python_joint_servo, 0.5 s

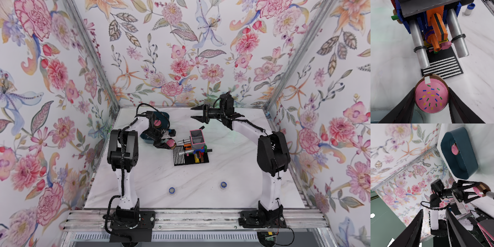R joints 20 119 93 7 -56 105, 466 20 251, 21 96 -19, -54 -4 -84, 41. L joints -6 120 88 -59 44 96, 375 152 86, -7 -68 -73, -99 16 -6, 58. Camera -124 71 882, 63 -1 -77, 0 -100 1
right.servo_j([0.356, 2.071, 1.615, 0.122, -0.973, 1.834])
right.gripper.move(0.041)
left.servo_j([-0.096, 2.090, 1.543, -1.031, 0.760, 1.667])
left.gripper.move(0.058)

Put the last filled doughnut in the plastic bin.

right.gripper.move(0.042)
left.servo_j([-0.039, 2.041, 1.606, -1.139, 0.736, 1.681])
left.gripper.move(0.057)
